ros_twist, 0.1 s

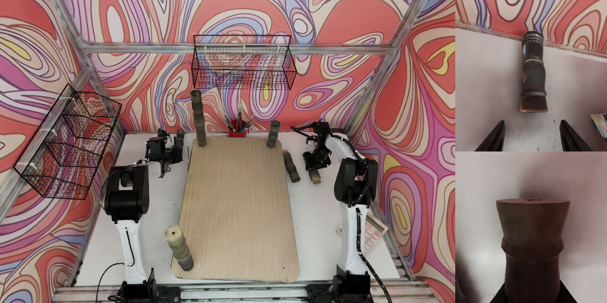R 500 -335 16, 9 1 -100, 5 -100 0, 35. L 572 286 52, 79 -15 -60, 2 -96 26, 55. Camera -112 61 894, 63 -2 -78, -2 -100 1

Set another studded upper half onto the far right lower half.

right_twist: {linear: {x: 0.000, y: 0.000, z: 0.000}, angular: {x: 0.00, y: 0.00, z: 0.00}}
right_gripper: {position: 0.029}
left_twist: {linear: {x: 0.000, y: 0.000, z: 0.000}, angular: {x: 0.00, y: 0.00, z: 0.00}}
left_gripper: {position: 0.055}
